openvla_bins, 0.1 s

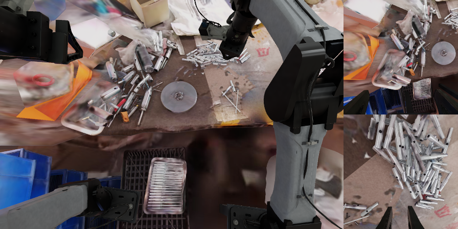R 193 -207 592, 4 23 97, 43 -88 19, 23. L -229 -126 341, 11 -7 99, 99 10 -10, 92. Camera 545, -6 -41 -91

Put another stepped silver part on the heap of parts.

131 137 127 120 136 151 65 128 128 128 128 128 128 255
